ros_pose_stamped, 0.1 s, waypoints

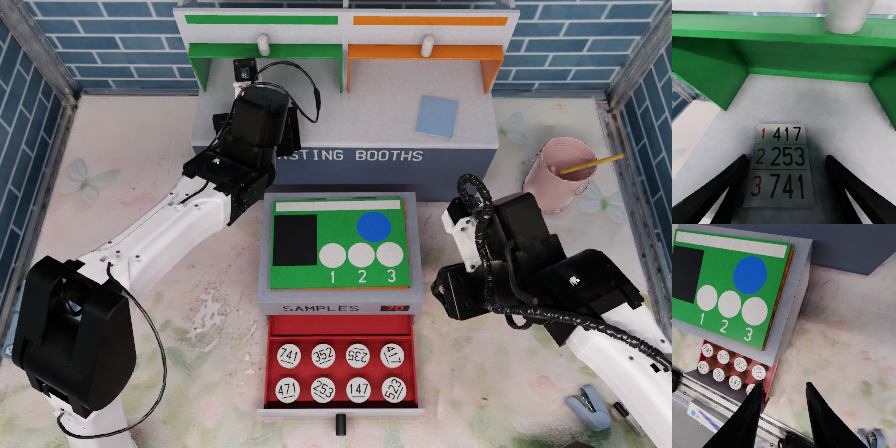R 255 -158 181, 33 31 -89, 33 -92 -20, 45. L 534 129 199, 87 10 -49, 12 -99 1, 80. Camera 2 -4 867, 45 1 -89, 1 -100 -1
right_pose: {position: {x: 0.2547, y: -0.1581, z: 0.1807}, orientation: {x: -0.962, y: -0.145, z: -0.189, w: 0.132}}
right_gripper: {position: 0.0451}
left_pose: {position: {x: 0.5337, y: 0.1294, z: 0.1990}, orientation: {x: -0.861, y: -0.055, z: -0.505, w: 0.025}}
left_gripper: {position: 0.0803}

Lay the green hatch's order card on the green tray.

right_pose: {position: {x: 0.2554, y: -0.1577, z: 0.1810}, orientation: {x: -0.962, y: -0.144, z: -0.193, w: 0.131}}
right_gripper: {position: 0.0458}
left_pose: {position: {x: 0.5337, y: 0.1328, z: 0.1897}, orientation: {x: -0.863, y: -0.055, z: -0.502, w: 0.025}}
left_gripper: {position: 0.0796}
